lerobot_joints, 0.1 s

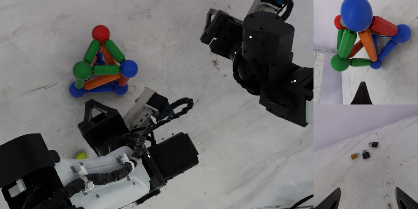R joints 31 87 45 10 32 34, 400 -164 137, 88 -8 -47, -20 -95 -23, 82. L joints -67 96 45 -28 -65 -7, 249 105 79, 86 27 -43, -29 -44 -85, 0. Camera 3 201 728, 34 -30 -89, -11 -95 27
{"right_j1.pos": 31.3, "right_j2.pos": 87.4, "right_j3.pos": 45.4, "right_j4.pos": 9.7, "right_j5.pos": 32.0, "right_j6.pos": 33.8, "right_grip.pos": 86, "left_j1.pos": -66.9, "left_j2.pos": 95.5, "left_j3.pos": 45.5, "left_j4.pos": -27.7, "left_j5.pos": -64.6, "left_j6.pos": -6.7, "left_grip.pos": 0}

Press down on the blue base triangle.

{"right_j1.pos": 37.2, "right_j2.pos": 89.0, "right_j3.pos": 56.9, "right_j4.pos": -15.3, "right_j5.pos": 34.0, "right_j6.pos": 53.4, "right_grip.pos": 81, "left_j1.pos": -68.6, "left_j2.pos": 104.7, "left_j3.pos": 55.9, "left_j4.pos": -38.1, "left_j5.pos": -67.6, "left_j6.pos": -9.1, "left_grip.pos": 0}
